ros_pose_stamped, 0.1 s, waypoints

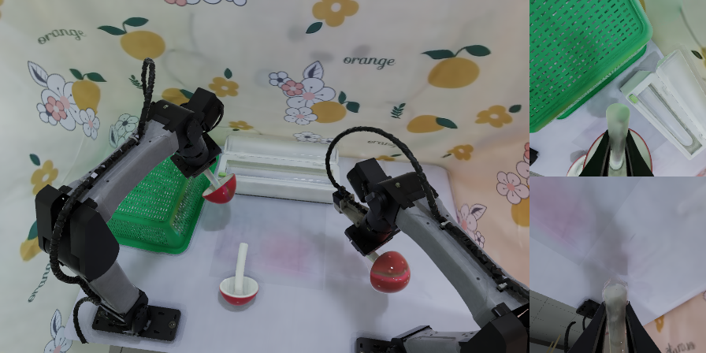R 213 -195 146, 0 -1 -100, 65 -76 1, 23. L 348 204 179, 24 3 -97, 73 -67 16, 18. Camera -69 -8 864, 51 7 -86, 14 -99 0
right_pose: {position: {x: 0.2129, y: -0.1948, z: 0.1455}, orientation: {x: 0.938, y: 0.347, z: -0.001, w: 0.004}}
right_gripper: {position: 0.0233}
left_pose: {position: {x: 0.3475, y: 0.2041, z: 0.1788}, orientation: {x: 0.905, y: 0.408, z: 0.115, w: 0.036}}
left_gripper: {position: 0.0179}

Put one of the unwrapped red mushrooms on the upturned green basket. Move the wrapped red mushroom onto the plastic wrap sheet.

right_pose: {position: {x: 0.1936, y: -0.1840, z: 0.1552}, orientation: {x: 0.902, y: 0.431, z: -0.003, w: -0.001}}
right_gripper: {position: 0.0000}
left_pose: {position: {x: 0.3707, y: 0.2424, z: 0.2075}, orientation: {x: 0.865, y: 0.479, z: 0.139, w: 0.046}}
left_gripper: {position: 0.0000}
